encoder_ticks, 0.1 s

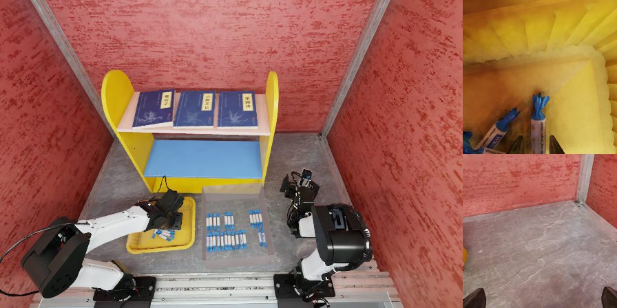R joints -1 91 15 62 11 6, 372 -344 115, 95 -21 -23, -23 -97 -5, 93. L joints -35 82 36 -29 -9 -29, 230 173 28, 31 -3 -95, -9 -100 0, 21. Camera -118 -62 887, 63 0 -77, -1 -100 -1
2038,3082,2214,2759,2173,2116,93,1647,2980,2462,1723,1943,1714,21

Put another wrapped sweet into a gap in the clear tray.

2038,3082,2214,2759,2173,2116,93,1643,3000,2459,1740,1940,1712,21
